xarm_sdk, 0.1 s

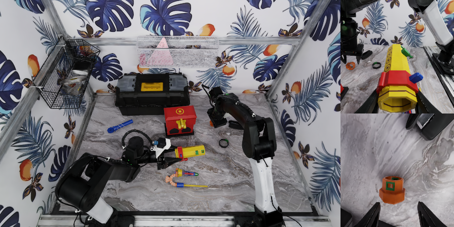R 498 -182 53, 23 -1 -97, -91 -36 -21, 55. L 246 29 167, 13 -99 -9, -99 -13 3, 48. Camera -122 54 900, 63 1 -78, 1 -100 0
right.set_servo_cartesian([497.6, -182.2, 52.6, -168.0, -5.4, -69.8])
right.set_gripper_position(508)
left.set_servo_cartesian([245.6, 29.3, 166.9, 163.7, -84.4, -66.1])
left.set_gripper_position(445)

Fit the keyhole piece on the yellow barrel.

right.set_servo_cartesian([507.4, -179.9, 43.5, -166.4, -5.4, -68.9])
right.set_gripper_position(505)
left.set_gripper_position(347)
